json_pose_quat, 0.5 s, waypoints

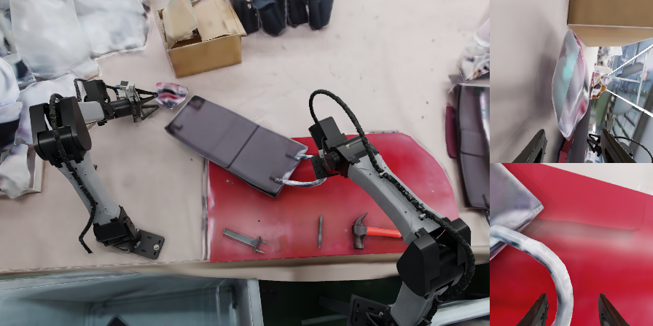R 362 -126 92, 30 -5 -95, 47 -86 19, 49. L 454 487 49, 67 -69 -29, 26 -15 95, 54. Camera 1 5 884, 35 13 -93, 29 -96 -2
{"right": {"position": [0.362, -0.126, 0.092], "rotation": [0.064, 0.954, 0.257, 0.142], "gripper": 0.049}, "left": {"position": [0.454, 0.487, 0.049], "rotation": [0.560, 0.731, 0.334, 0.201], "gripper": 0.054}}

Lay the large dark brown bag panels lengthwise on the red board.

{"right": {"position": [0.364, -0.124, 0.072], "rotation": [0.056, 0.954, 0.253, 0.152], "gripper": 0.050}, "left": {"position": [0.480, 0.471, 0.040], "rotation": [0.548, 0.735, 0.341, 0.208]}}
